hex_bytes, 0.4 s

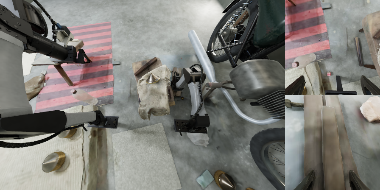R 386 829 519, 42 65 63, 90 -26 -34, 59. L -338 301 329, 0 88 47, 100 1 -3, 93. Camera 884, -2 92 40, 100 3 0

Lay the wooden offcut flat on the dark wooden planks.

85684B6C381B80080C5C5800800800800800800000
